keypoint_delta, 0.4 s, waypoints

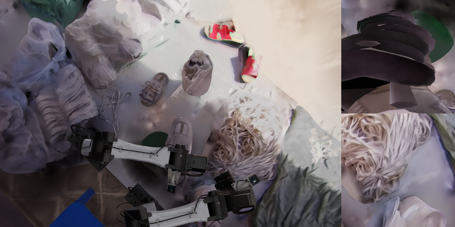R 243 1215 -61, 40 88 25, 52 0 -85, 94. L 19 1268 34, -3 100 0, -98 -3 18, 67. Camera 1647, 0 98 18, 100 0 0

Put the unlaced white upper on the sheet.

R500500500497500504502500496 L473419505585507486504488503
